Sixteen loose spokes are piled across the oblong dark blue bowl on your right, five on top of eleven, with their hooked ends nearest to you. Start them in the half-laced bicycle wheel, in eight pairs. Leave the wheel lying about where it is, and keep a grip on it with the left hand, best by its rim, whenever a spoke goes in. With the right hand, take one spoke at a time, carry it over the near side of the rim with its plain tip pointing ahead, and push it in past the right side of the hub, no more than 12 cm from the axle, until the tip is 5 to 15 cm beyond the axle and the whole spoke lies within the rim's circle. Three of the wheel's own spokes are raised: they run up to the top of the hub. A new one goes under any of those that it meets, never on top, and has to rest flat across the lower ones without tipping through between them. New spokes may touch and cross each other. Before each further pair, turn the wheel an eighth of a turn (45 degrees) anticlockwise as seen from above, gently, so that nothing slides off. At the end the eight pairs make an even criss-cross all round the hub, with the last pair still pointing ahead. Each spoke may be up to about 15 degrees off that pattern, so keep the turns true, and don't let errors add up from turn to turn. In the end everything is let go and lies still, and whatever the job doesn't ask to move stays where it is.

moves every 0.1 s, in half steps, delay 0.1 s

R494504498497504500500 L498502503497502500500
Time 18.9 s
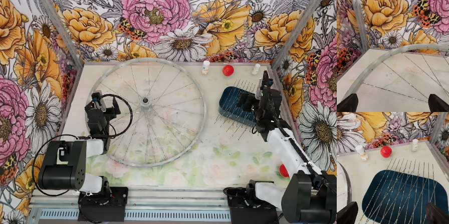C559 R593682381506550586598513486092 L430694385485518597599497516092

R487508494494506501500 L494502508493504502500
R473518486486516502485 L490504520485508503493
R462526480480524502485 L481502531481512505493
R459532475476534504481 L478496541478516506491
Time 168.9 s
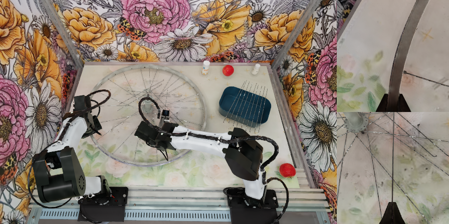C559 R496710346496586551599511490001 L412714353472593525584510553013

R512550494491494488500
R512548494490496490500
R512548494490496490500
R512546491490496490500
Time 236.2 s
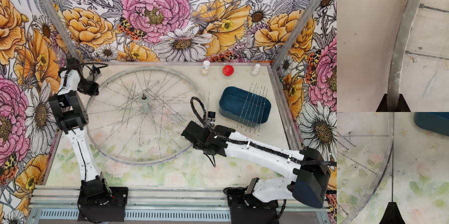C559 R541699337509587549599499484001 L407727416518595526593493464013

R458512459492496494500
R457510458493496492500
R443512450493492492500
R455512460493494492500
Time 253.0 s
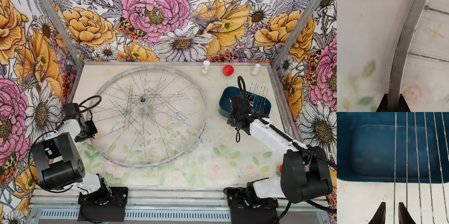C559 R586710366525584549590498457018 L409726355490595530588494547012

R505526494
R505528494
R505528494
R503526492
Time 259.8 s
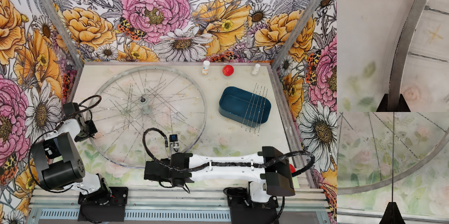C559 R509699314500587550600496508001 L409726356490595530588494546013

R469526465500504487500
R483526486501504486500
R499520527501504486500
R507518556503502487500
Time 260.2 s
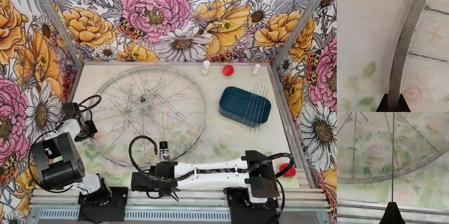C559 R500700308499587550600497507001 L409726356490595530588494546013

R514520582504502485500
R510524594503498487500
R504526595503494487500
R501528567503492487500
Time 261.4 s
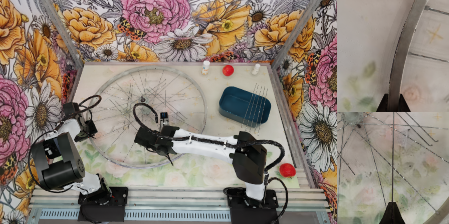C559 R501704341504585552600493503001 L409726356490595530588494546013

R496538528493494492500
R495538519492492494500
R497538513492492494500
R499540514492494494500
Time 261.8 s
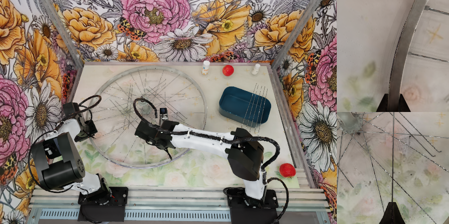C559 R501705347504585553600493504001 L409726356490595530588494546013

R500542516492496494500
R499544514491496493500
R499542514492496494500
R500536510492496494500
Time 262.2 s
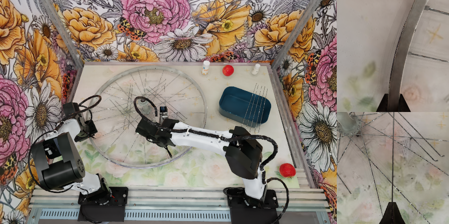C559 R501707350505585553600492504001 L409726356490595530588494546013

R501534506492496494500
R500534503491496495500
R499534502491496495500
R500532500492496494500
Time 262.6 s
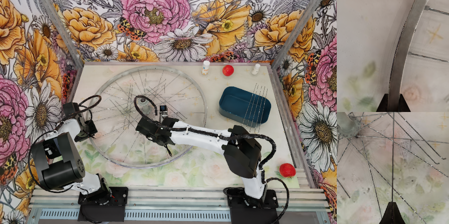C559 R501708351504585552600492504001 L409726356490595530588494546013

R500532500492496494500
R501532498492496494500
R501532498492496494500
R501528498494496495500
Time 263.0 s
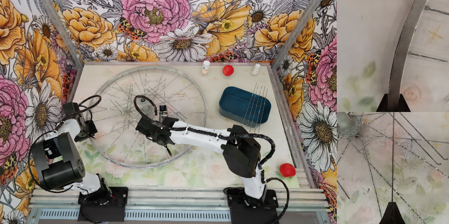C559 R501709351505586552600492505001 L409726356490595530588494546013

R501518498495498496500
R501508498
R501504498
hold
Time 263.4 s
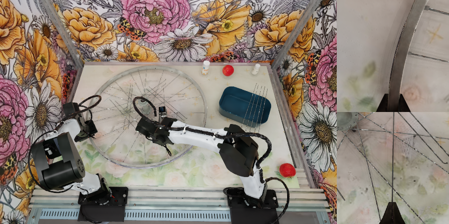C559 R501712351505587550599490506001 L409726356490595530588494546013

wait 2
R503504500
R503508500
R504512498
R504518498
R507518498500500500507
R508518496498500499507
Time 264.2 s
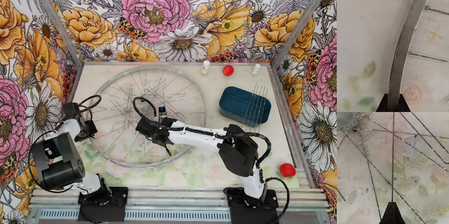C559 R500713351505587550599491506001 L409726356490595530588494546013

R507514498498500499510
R504510498500500500508
R504508498
R505510497
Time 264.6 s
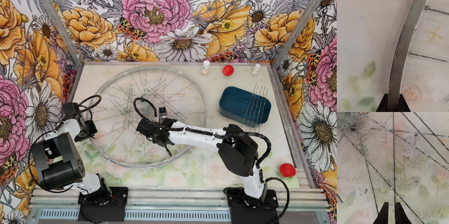C559 R500714351505587550599491506011 L409726356490595530588494546013

R507508495
R507508495
R505502497 L500500500500500500514
R501494498
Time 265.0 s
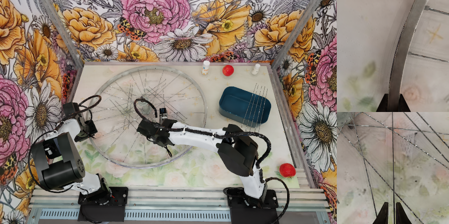C559 R501715351505587549599491506011 L409726356490595530588494547014

R500480500 L502502497499502502519
R499468502 L509506492494508501510
R498446503 L511502489493508499507
R497424508 L511494489493508499500
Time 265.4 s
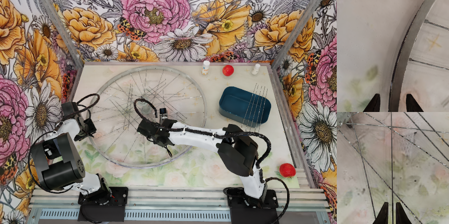C559 R501714351506587549599490506011 L407725357489594533586493550035

R518422519503504502500 L509472489493508499500
R544430525503508502500 L506452492494508501500
R573446530502514501507 L503454502496514499500
R585452534505516504507 L502470507494518498500
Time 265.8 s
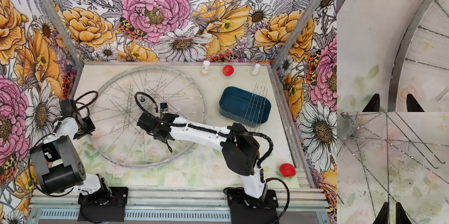C559 R504708354507587549599490503013 L407719358488593534587493549036

R589462532505516504500 L504488508490522497500
R562470521505510504500 L506504499488518496500
R557472522506508505500 L502516507487522494500
R560470524507508508500 L500522513487526494500
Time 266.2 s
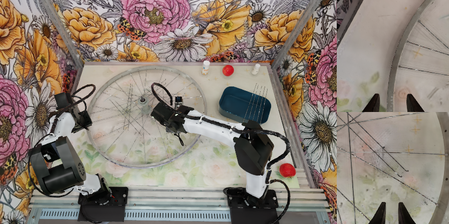C559 R517706359513587548599488494018 L406713362489592537590493543036

R575468528508512509500 L495520526489530494500
R559464526508510509500 L500518520491526495500
R555464523510510510500 L500518523494526495500
R558468520509508507500 L503520525492528494500
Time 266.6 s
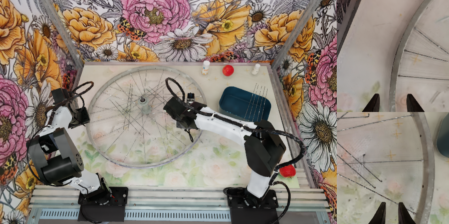C559 R529705363516586548599489487018 L403713367493593536593494535036

R575472518509512507500 L500522533492530494500
R562470518509510507500 L501520524492526494500
R559470516509510507500 L506522525492526494500
R561472513508508509500 L507524526492528494500
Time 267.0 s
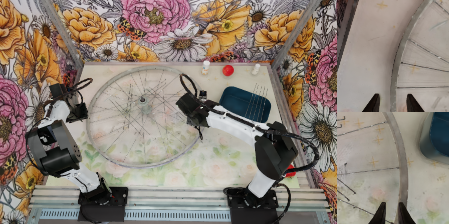C559 R541704366519586548597490480018 L402713374497593537596493525036

R577474512508512509500 L507526536492530494500
R559474509509508507500 L509528525492524494500
R555474508509508507500 L511526524492524494500
R556478506509506507500 L513526526492526494500
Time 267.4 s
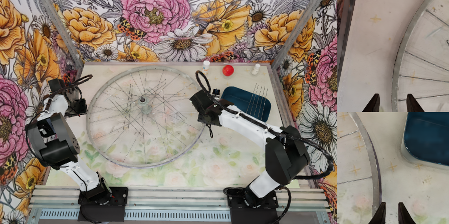C559 R553703367521585547596491472018 L400713380500592538598493516036

R573480504509510507500 L513528535493528492500
R562478505509508507500 L516528525493526492500
R558478505511506506500 L521530524492526491500
R557484502511506506500 L525530527491528493500
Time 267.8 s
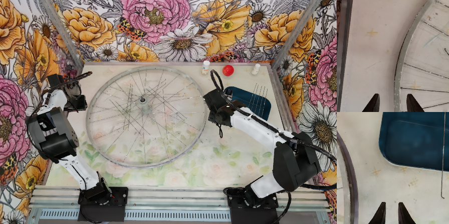C559 R565703367524585547594493466018 L399713387503592539599493508036

R574490500511508506500 L523530539491530493500
R554486502509506505500 L523532526491526493500
R552488505511504506500 L530532523492526491500
R555492505511502506500 L533534526492528491500
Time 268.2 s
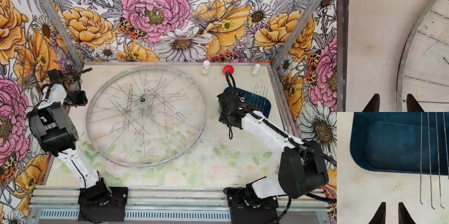C559 R577705366526585545591493460018 L398713394506592539600493499036

R571498500511506506500 L533532536492530491500
R553492504511504506500 L530534526492526491500
R533496510512498504500 L535534527489528491500
R520504513512496504500 L537534527489530491500
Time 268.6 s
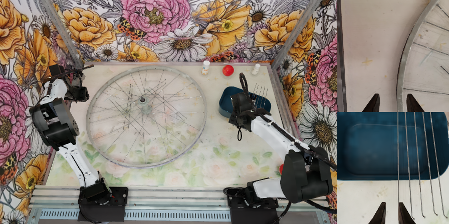C559 R588707364528585544589494455018 L399713401510591540599493490036

R520508510512496504500 L538534532491530493500
R511500511512498504500 L540538524490528490500
R500488516512496504500 L539540512487526490500
R494482518513496503500 L535538510487524490500
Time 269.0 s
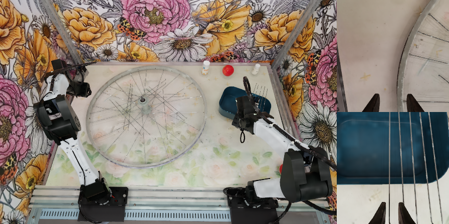C559 R592711363527586544589494455018 L400713408514591539598493480036

R496484515512498504500 L533538506489520491500
R497486510510498503500 L533538503489520491500
R498486509509498502500 L532538498489516491500
R497484508509498502500 L530538501489516491500
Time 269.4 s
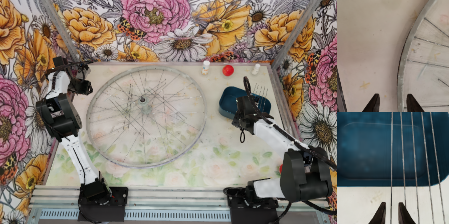C559 R592711364527585545590496456018 L401713411516591538597493475036

R497484510509498502500 L530538501489516491500
R498484509509500502500 L530538501489516491500
R497484508509500502500 L531540496489514491500
R497484508508500503500 L530540491487512490500
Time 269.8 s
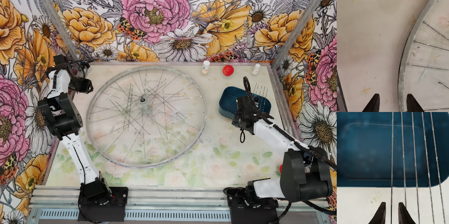C559 R592711365526585546590496456018 L402713413517591538596494472036

R498488506506500502500 L529538489487512490500
R498492503 L526538490489510491500
L526538490489510491500
L526538487489510491500
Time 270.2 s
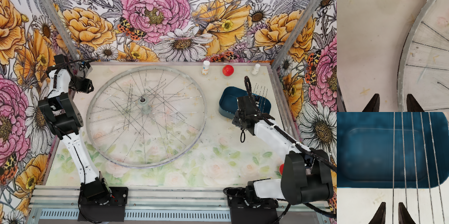C559 R591710365526584548590498456018 L402714414518591537595493471036

L523536490491508493500
L516522492494506495500
L508508496
hold
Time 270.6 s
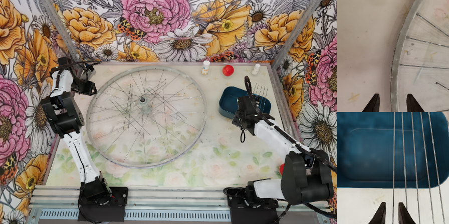C559 R591709365526584549590498456018 L405718412523592532594488467036

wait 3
R500506500 L498506499
R500510500 L498512499497500500500
R500516500 L500524497
R501520498 L500534497
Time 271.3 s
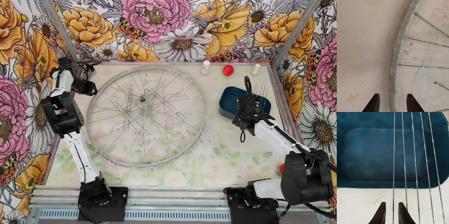C559 R591710365526583549590498456018 L406718412523592532594488467036

R501522498 L501542496
R503522500 L501546498
R502522501 L500542503
R502524501 L499538504
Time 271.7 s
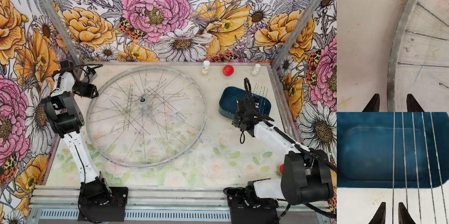C559 R591711365525583549590499456018 L406723411524592530593487467036

R503526500 L499534507503498502495
R504526498 L501530506503498502495
R504524498 L499524507503498502492
R503520500 L498518506502498501492
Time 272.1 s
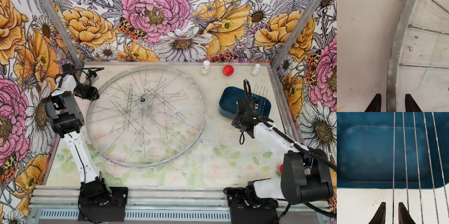C559 R591712365525583550590499456018 L407728410524592531593487467031

R503518500 L498512506500498503492
R501518498 L496510505500498503492
R502518497 L498510503500498503492
R502516497 L498510503500498503493
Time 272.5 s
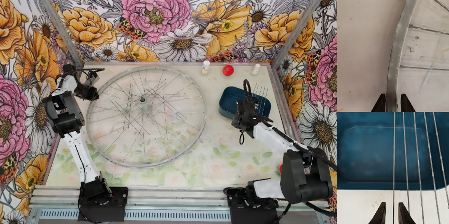C559 R592713365525583550590499456018 L407728411524592531593487467019

R501510498 L498510503
L497510500
L497508500
L497506498
